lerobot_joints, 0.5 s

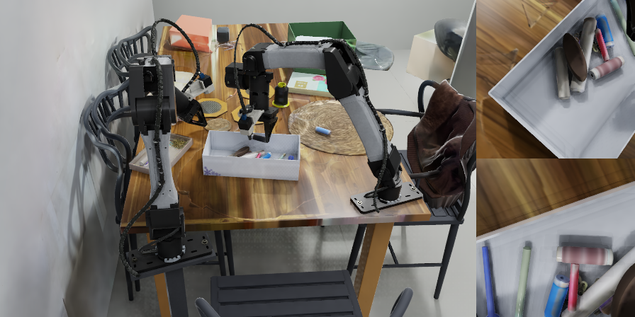R joints 42 123 112 -85 -12 -94, 268 -26 108, -22 7 -97, 69 71 -11, 53. L joints -13 101 83 -59 36 53, 336 131 154, 4 -62 -79, -94 -28 18, 20. Camera -790 398 873, 76 -26 -60, -33 -95 -1
{"right_j1.pos": 41.7, "right_j2.pos": 123.5, "right_j3.pos": 111.6, "right_j4.pos": -85.0, "right_j5.pos": -11.5, "right_j6.pos": -94.2, "right_grip.pos": 57, "left_j1.pos": -12.9, "left_j2.pos": 100.7, "left_j3.pos": 82.8, "left_j4.pos": -59.4, "left_j5.pos": 36.4, "left_j6.pos": 52.8, "left_grip.pos": 22}

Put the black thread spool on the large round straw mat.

{"right_j1.pos": 32.1, "right_j2.pos": 108.8, "right_j3.pos": 95.6, "right_j4.pos": -76.6, "right_j5.pos": -13.0, "right_j6.pos": -86.9, "right_grip.pos": 52, "left_j1.pos": -26.2, "left_j2.pos": 102.0, "left_j3.pos": 85.0, "left_j4.pos": -55.9, "left_j5.pos": 17.7, "left_j6.pos": 31.0, "left_grip.pos": 22}
